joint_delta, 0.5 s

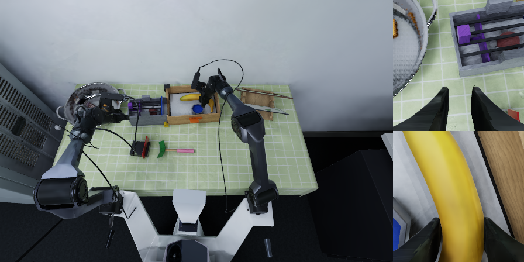R joints 20 134 -112 8 50 -59, 514 -80 58, 32 23 -92, 93 -29 25, 36. L joints 4 73 -49 -13 38 18, 327 288 183, 56 -7 -83, -12 -99 0, 20. Camera -142 -29 938, 46 -2 -89, 0 -100 2

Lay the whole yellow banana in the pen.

R500498506503497499516 L500500500500500500501
